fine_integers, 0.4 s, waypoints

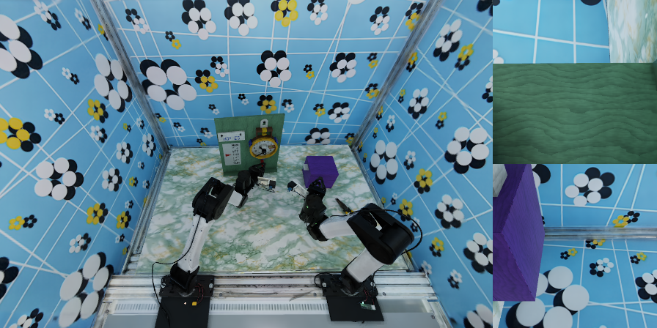R 363 -239 172, 88 -47 0, 0 -1 100, 29. L 524 -9 84, 82 -57 -5, -5 2 -100, 29. Camera -129 66 893, 64 1 -77, 0 -100 -2
36326,-23916,17157,14058,8427,8493,2852,52430,-931,8373,-8911,16902,-16172,2861

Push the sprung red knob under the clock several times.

36330,-23904,17129,14061,8435,8487,2928,52424,-940,11290,-8592,16435,-16480,2758
